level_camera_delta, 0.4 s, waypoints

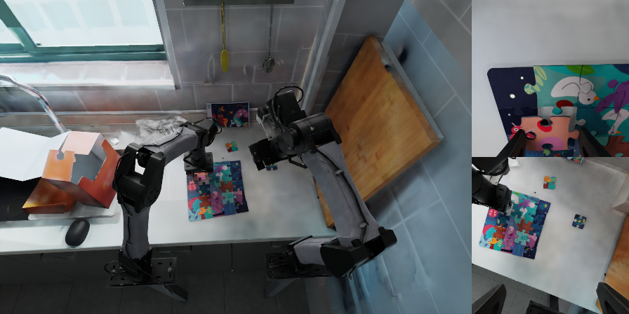R 99 620 414, -19 90 40, 91 1 41, 91. L -128 884 497, -2 100 0, 99 2 12, 52. Camera 919, 1 84 54, 100 -1 0

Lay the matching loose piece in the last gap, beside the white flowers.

R500500501501500499501 L506498497498500498495
